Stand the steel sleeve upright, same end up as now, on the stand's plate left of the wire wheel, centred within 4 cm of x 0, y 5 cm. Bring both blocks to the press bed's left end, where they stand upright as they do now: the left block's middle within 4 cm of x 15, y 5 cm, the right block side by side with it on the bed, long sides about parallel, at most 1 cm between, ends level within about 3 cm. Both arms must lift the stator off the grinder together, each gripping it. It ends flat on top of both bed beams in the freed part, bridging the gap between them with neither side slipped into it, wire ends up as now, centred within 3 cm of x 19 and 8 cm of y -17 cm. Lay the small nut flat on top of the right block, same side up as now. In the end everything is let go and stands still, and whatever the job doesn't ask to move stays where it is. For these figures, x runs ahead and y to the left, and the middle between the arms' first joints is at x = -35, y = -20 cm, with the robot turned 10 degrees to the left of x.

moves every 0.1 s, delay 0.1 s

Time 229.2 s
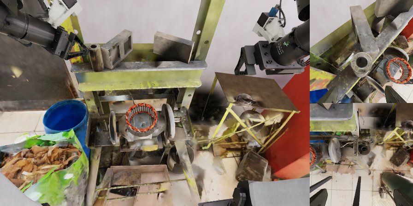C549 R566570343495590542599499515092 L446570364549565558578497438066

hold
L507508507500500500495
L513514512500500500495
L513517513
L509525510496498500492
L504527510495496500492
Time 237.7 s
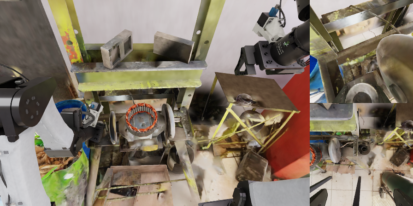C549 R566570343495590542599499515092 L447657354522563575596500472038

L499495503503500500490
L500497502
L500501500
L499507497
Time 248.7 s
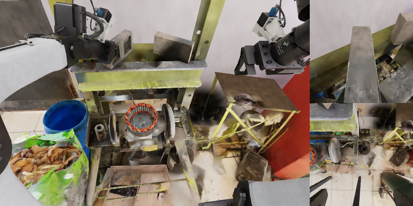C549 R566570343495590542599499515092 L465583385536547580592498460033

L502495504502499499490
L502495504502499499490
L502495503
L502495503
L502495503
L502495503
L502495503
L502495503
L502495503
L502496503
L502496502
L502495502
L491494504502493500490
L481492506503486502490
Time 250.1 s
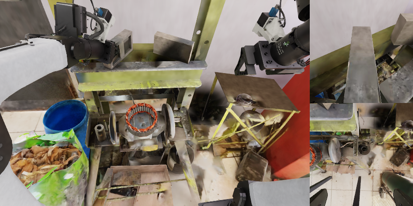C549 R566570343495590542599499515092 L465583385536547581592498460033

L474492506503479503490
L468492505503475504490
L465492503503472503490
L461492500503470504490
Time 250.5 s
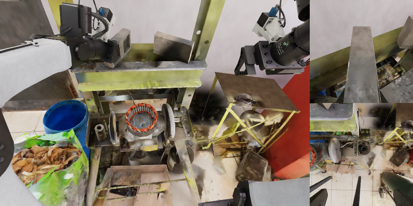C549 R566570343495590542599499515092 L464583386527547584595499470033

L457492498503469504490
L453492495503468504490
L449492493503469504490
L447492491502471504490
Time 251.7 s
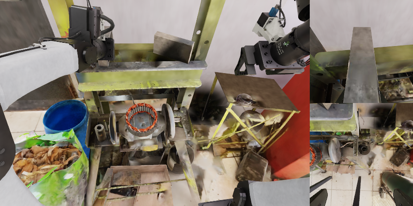C549 R566570343495590542599499515092 L454583387496546589600499505033

L454491487501483505490
L455491488501484505490
L457491488501485505490
L458491488501485505490
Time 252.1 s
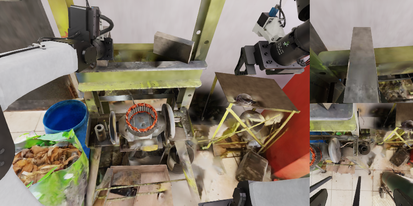C549 R566570343495590542599499515092 L453583387494546589600499508033

L459491488501486505490
L459491488501486505490
L459491488501486505490
L459491488501486505490
L459491488501486505490
L462491489501486505490
L468491490501488505490
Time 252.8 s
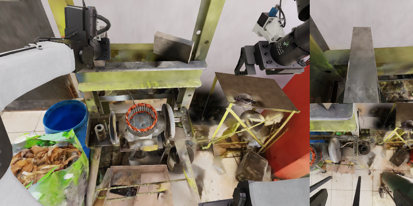C549 R566570343495590542599499515092 L449583386491546588599499511033

L476491493502490505490
L483491494502493505490
L486491495502495505490
L487491495501495505490
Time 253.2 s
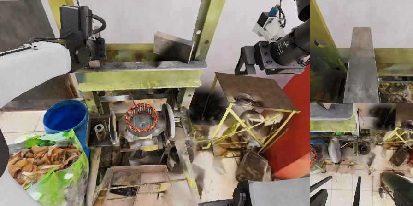C549 R566570343495590542599499515092 L446583385486546587599499516033

L487492495501495505490
L498501496499499502490
L509512496497503499490
R496505509504497502489 L508511496497503499490
R492510518509493504489 L508511496497503500490
R486516525512489506480 L508511496497503500518
R481518527514486508485 L507511496497503500518
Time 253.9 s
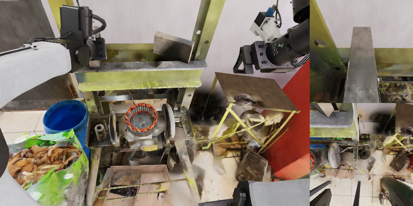C549 R566572349493587549598499517078 L445583385486546587599499517035

R480518527516484509479 L508499487497503500513
R479518526515483509486 L511486478498503499500
R483512514510487507493 L512484480499504499500
R483510513509487507485 L514477479501504499500
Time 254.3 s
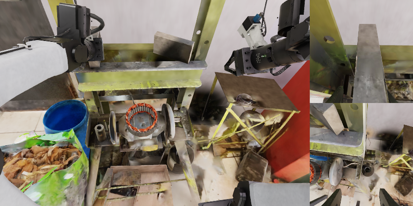C549 R561579360480576562595501530054 L444581382483548586598500519050

R484510518512487507485 L514477476500503499500
R486511516510488506493 L513479478
R485515514509488506486 L508478472501504499500
R485516518510487506486 L504481467500506499500
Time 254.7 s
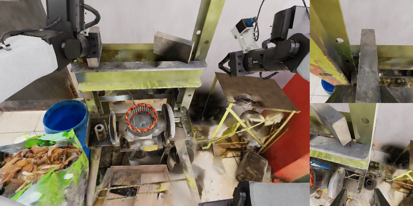C549 R556581368469565569592501540035 L444574375483548586598501519051

R486518518508488506493 L504486464499507499500
R486520516507488506485 L501499463496510498492
R485518516508488506485 L502513463493513499492
R485518517508488507493 L503520461491516498500
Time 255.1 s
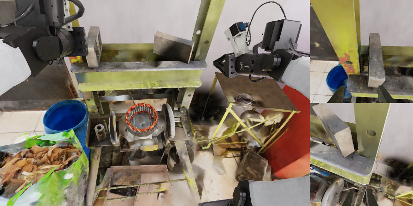C549 R552584376459554574587500549014 L439566362482545587598500520046

R489516510504490505500 L510517473493516498500
R486518510503491505494 L511514473494517498494
R484515513505492504494 L510517471493517498494
R482517514504492504500 L508518468492517498500
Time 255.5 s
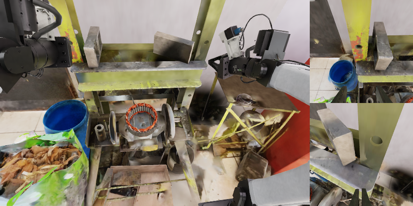C549 R549587382451544575583498555003 L434567351487549586599501515040

R482520511501492504500 L511513472494517498500
R485515505500494504500 L516512484496516497500
R485512503498496504496 L517514488495515497500
R485510502498497503500 L516516488494514497500
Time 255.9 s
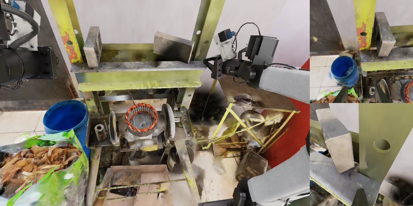C549 R546591387447540575581496559000 L431568342492552585600501509038

R485510503498497503500 L514515487495513497500
R488510504498498502500 L515512488496513497500
R491510504498499502500 L516512490496513497500
R492508504 L516513492496512497500
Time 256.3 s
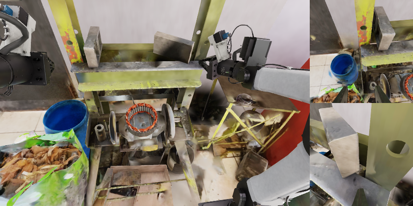C549 R542593388444539573579497561000 L430569338494554584600501506038

R493508504 L515513493496512497500
R493507504 L515513492496511496500
R494507504 L515512493496511496500
R496506503 L517512496496511496500
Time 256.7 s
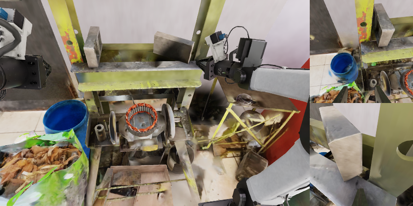C549 R540594389443539573578498562000 L429569336496554584600501504038

R497506503 L518511499497510497500
R498506502 L518511500497510497500
R498506502 L517511500497509496500
R498506502 L517511500497509496500
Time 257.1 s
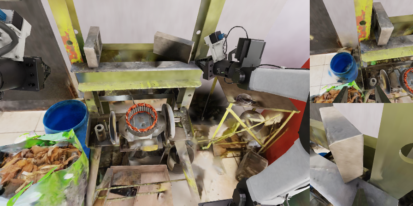C549 R539594389443538573579498562000 L429569335497555584600501502038

R498506502 L517511500497509496500
R498506502 L517511500497509496500
R499506501 L516511500497509497500
R500506501 L516511500497508497500
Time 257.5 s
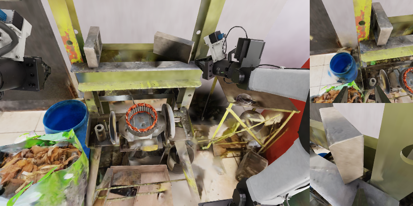C549 R539594389443538573579498562000 L429569335498555584600501502038

R499505501 L516511500497508496500
R499505501 L516511500497508496500
R499505501 L516511500497508496500
R500505501 L516511500497508496500
R499505500 L516511500497508496500
R500505500 L516511500497508496500
R500505500 L514509501497507497500
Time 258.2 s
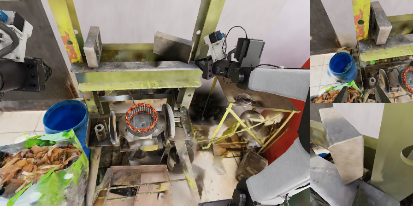C549 R539594390443538573579498562000 L430570335499555583600501501038

R500505500 L511506501498506498500
R500505500 L507504501498504499500
R500505500 L506505501498503499500
R500505500 L505504502499503499500
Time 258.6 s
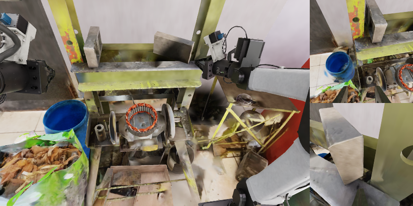C549 R539594390443538573579498562000 L431571334503556583600499498038

R500505500 L505503502
R500505500 L504503502
R500505500 L504503502
R500505499 L504503502
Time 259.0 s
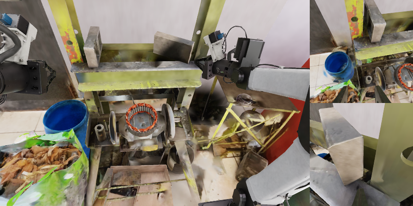C549 R539594390443538573579498562000 L432571334504556583600498497038

R500505499 L503503502
R499501500 L503503502
R498497501 L503503502
R495495502 L503503502
R493494503 L503503502
R490494504 L504504502
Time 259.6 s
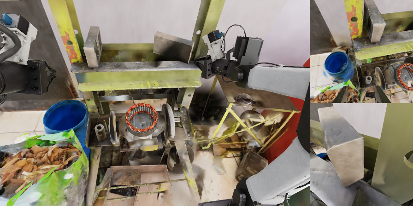C549 R538594390444539573579499562000 L432571334504556583600498496038

R490494505 L504503502
R484493500501496501500 L502503502
R479492495502492503500 L502502502
R476492493502491503500 L502502502
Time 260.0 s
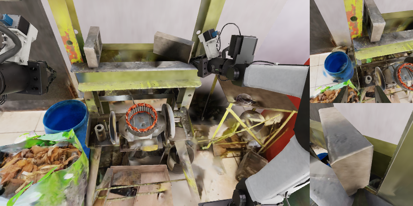C549 R535594391443540572578499562000 L432572334504557582600498496038

R469492491502489504500 L502502502
R465492490502489504500 L502502502
R461492490502488504500 L502502502
R458492487501489503500 L502502502
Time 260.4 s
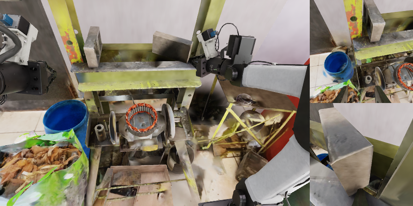C549 R533594392443539572579499562000 L432572334505556582600498496038

R455492485501489503500 L502502502
R454492483501489503500 L502502502
R456492482501489504500 L502502502
R460492482501490504500 L501501502
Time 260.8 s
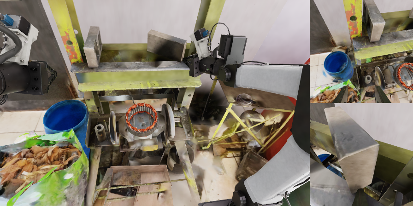C549 R528594391444540573579499562000 L432572334505557582600498496038

R468492483501490504500
R472492484501491503500
R474492484501491503500
R472492483501492503500
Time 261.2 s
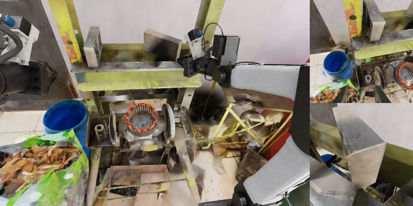C549 R522594390443540572578499562000 L432572335505557582600497495038

R471492482501491503500
R470492482501491503500
R472492482501491503500
R475492483501491503500
